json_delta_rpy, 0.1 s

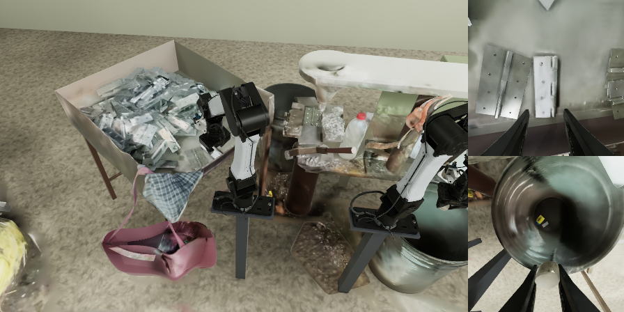R 105 -451 -3, 14 -2 -99, -10 -99 0, 31. L 227 369 34, 21 7 -98, 74 -66 11, 53. Camera -635 168 909, 68 10 -72, 15 -99 0

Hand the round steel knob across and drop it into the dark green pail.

{"right": {"grip": 0.00}, "left": {"grip": 0.55}}
